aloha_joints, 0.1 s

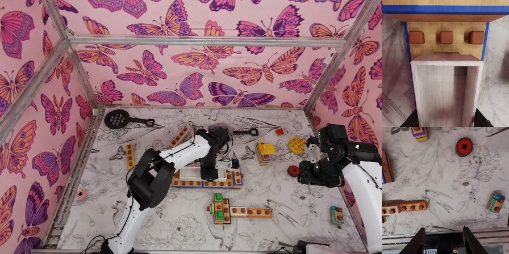R joints -6 70 73 -82 0 0, 218 -325 208, 20 -2 -98, -8 -100 0, 48. L joints -43 128 105 -60 6 48, 322 -20 44, 0 -15 -99, -100 2 0, 52. Camera -116 71 879, 64 -1 -77, 0 -100 1
[-0.758, 2.230, 1.824, -1.056, 0.111, 0.829, 0.55, -0.108, 1.223, 1.282, -1.425, 0.003, 0.006, 0.51]

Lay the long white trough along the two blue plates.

[-0.758, 2.268, 1.793, -1.077, 0.094, 0.829, 0.39, -0.108, 1.223, 1.282, -1.425, 0.003, 0.006, 0.52]
